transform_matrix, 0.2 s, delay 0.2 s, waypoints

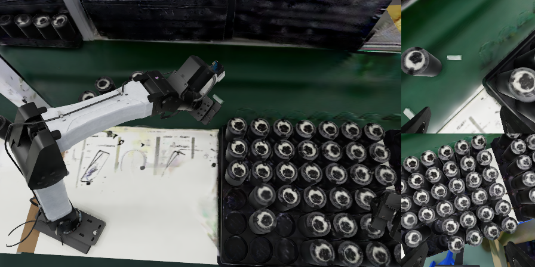R 272 -371 306, 49 0 -87, 1 -100 0, 95. L 442 87 149, 54 -20 -82, -38 -93 -2, 84. Camera 70 -52 801, 38 16 -91, 38 -92 0
right matrix: 0.874 0.014 0.486 0.272 0.014 -1.000 0.004 -0.371 0.486 0.003 -0.874 0.306; gripper: 0.095
left matrix: 0.754 -0.377 0.538 0.442 -0.322 -0.926 -0.199 0.087 0.573 -0.023 -0.819 0.149; gripper: 0.084

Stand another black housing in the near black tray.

left matrix: 0.749 -0.427 0.508 0.500 -0.358 -0.904 -0.231 0.125 0.558 -0.009 -0.830 0.138
